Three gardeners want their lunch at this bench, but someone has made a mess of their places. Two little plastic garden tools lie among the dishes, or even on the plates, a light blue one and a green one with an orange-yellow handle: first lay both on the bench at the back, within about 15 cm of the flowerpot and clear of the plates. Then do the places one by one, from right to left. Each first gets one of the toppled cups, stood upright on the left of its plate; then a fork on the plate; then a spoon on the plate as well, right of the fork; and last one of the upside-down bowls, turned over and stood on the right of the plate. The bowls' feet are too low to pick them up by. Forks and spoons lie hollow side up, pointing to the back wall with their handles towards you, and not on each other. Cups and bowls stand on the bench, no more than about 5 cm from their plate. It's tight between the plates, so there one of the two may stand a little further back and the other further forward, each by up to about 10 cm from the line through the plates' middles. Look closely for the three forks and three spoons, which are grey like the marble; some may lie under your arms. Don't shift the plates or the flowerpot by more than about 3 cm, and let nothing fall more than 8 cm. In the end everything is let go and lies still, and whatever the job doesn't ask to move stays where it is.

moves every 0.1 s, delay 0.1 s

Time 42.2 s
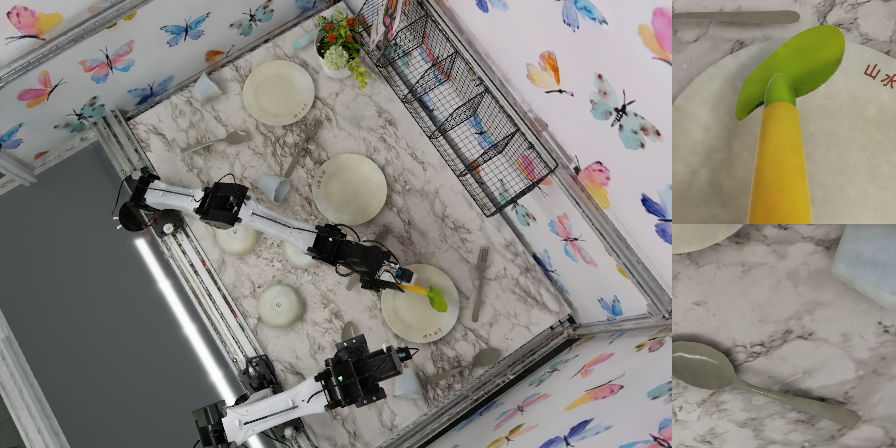C575 R515816253522597509535501406093 L541842303578555469464499407024

L500505500
L500504500
L500504500
L500504500
L501499514501497501500
L502494528501494501500
L503492533501493501500
L502486542501491500500
L502475544501490497500
L501467545501490496500
L503458545501490493500
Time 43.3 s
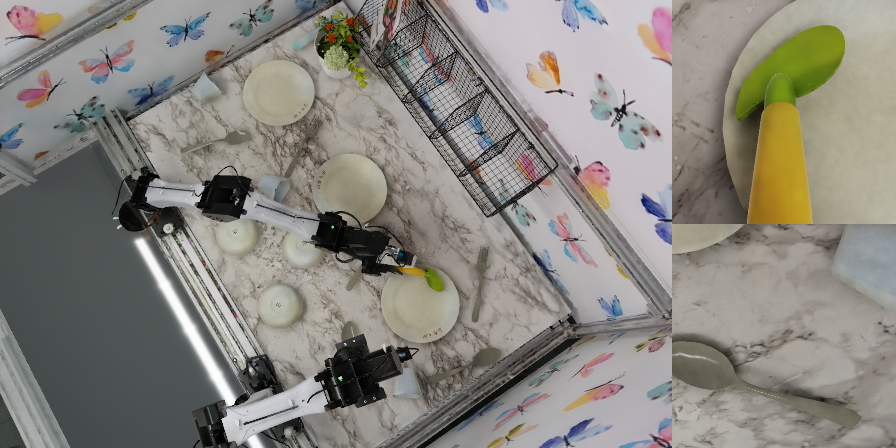C575 R515816253522597509535501406093 L541848317576561477472500404024

L503457547501489492500
L501460548501489492500
L499465547501490493500
L497467546501490493500
L497467546501490493500
